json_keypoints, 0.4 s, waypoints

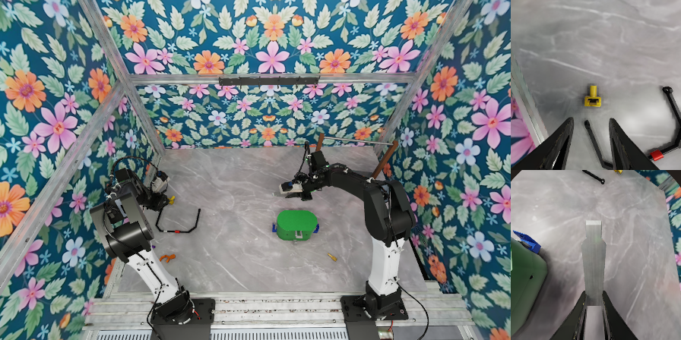R 400 -64 85, 8 69 -72, 93 20 29, 19. L 401 459 58, 44 -23 -87, -46 -89 0, 47. Camera -114 71 888, 63 0 -78, -2 -100 -1
{"right": {"points": [390.3, -146.1, 171.7, 381.5, -67.6, 79.2, 418.4, -59.7, 90.8]}, "left": {"points": [347.6, 486.6, 161.7, 385.3, 429.3, 57.8, 416.4, 488.4, 57.9]}}

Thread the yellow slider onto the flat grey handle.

{"right": {"points": [393.9, -141.0, 175.0, 393.3, -57.3, 88.3, 411.7, -53.0, 94.7]}, "left": {"points": [347.3, 486.4, 162.2, 384.8, 429.5, 58.0, 415.5, 488.4, 58.1]}}
